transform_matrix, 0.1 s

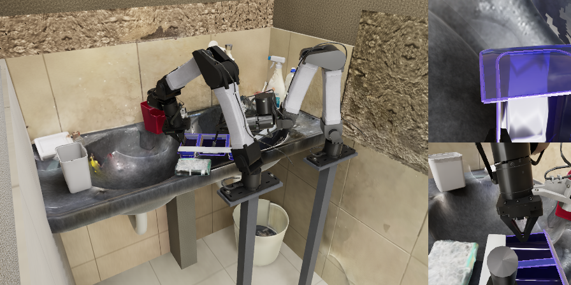R 231 168 126, 54 82 -17, 83 -55 1, 8. L 352 267 39, 7 -26 -96, -62 -77 16, 2. Camera -682 735 663, 75 -45 -49, -51 -86 0
right matrix: 0.082 0.835 0.545 0.231 0.146 -0.551 0.822 0.168 0.986 0.012 -0.166 0.126; gripper: 0.008
left matrix: 0.778 -0.624 0.072 0.352 -0.590 -0.766 -0.256 0.267 0.215 0.157 -0.964 0.039; gripper: 0.002

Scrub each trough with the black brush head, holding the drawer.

right matrix: 0.107 0.823 0.558 0.241 0.160 -0.568 0.807 0.161 0.981 0.002 -0.192 0.135; gripper: 0.000
left matrix: 0.779 -0.623 0.072 0.351 -0.590 -0.766 -0.256 0.267 0.214 0.157 -0.964 0.039; gripper: 0.000
